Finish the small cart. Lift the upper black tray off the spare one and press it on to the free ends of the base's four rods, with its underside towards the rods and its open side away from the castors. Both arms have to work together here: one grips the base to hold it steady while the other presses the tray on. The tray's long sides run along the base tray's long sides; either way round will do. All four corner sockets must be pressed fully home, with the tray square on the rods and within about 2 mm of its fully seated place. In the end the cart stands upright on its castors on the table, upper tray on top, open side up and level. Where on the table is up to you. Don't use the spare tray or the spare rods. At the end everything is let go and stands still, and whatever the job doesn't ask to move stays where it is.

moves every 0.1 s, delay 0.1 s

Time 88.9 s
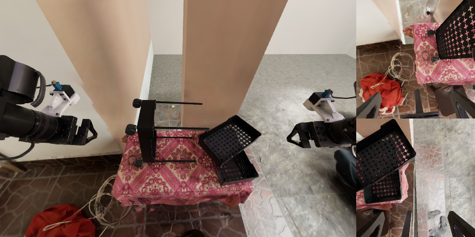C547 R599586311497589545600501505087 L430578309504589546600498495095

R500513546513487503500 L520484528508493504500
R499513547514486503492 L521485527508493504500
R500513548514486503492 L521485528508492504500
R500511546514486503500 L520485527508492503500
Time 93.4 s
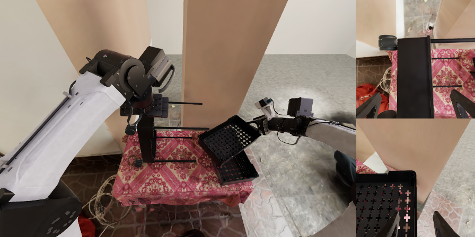C547 R590620359455561565583502555048 L475580335488583554599511505095

R500497501
R500497501
R500498501
R500498502
R498504505 L499507505498500499500
R496511508 L498513511496500499500
R494517511 L498520515494500499500
R494519512 L498523518493500499500
R495520512 L497524517492500498500
R496521511 L497522516493501498500
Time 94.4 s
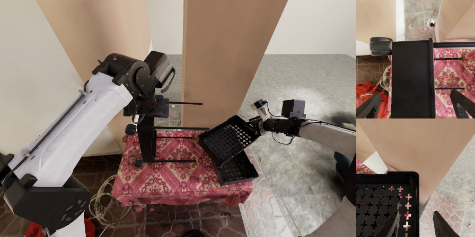C547 R587625361453561565582502557048 L475586339486586550599512506095

R499516507501503500500 L498514509494502498500
R502510504500503500500 L499508504496502498500
R504504503500504499460 L500502501498502498500
R504503502500504499460
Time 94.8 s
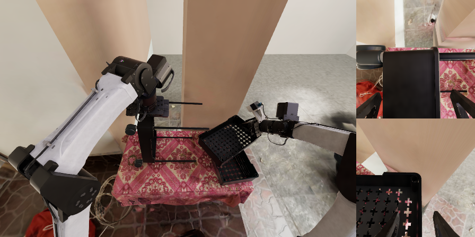C547 R585629363453559565581501558038 L474590343487588546599512506095

R504504501499504499472
R503506499498503500493
R504506498498503499500
R505506498498503498500
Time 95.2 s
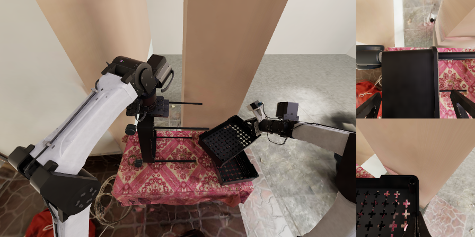C547 R585628364453559566582502557003 L474590343488588545599511505095

R505506498498503498500
R507492495498503498498
R509477492498503498498
R509471491498503498498
